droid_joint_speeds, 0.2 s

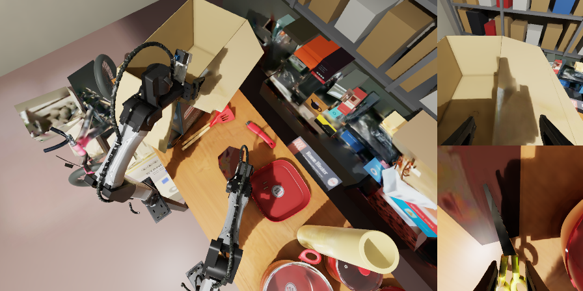R joints 36 123 95 -52 -1 -7, 360 39 40, 13 13 -98, 69 -72 0, 32. L joints 22 87 111 -44 0 0, 404 395 446, 87 34 -36, 37 -93 0, 71. Camera 207 -24 1032, 19 27 -94, 81 -58 0

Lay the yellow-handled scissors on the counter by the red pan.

[-0.11, -0.30, -0.46, 0.20, -0.04, -0.13, 1.00, -0.26, -0.18, -0.15, -0.03, -0.07, -0.03, 0.23]
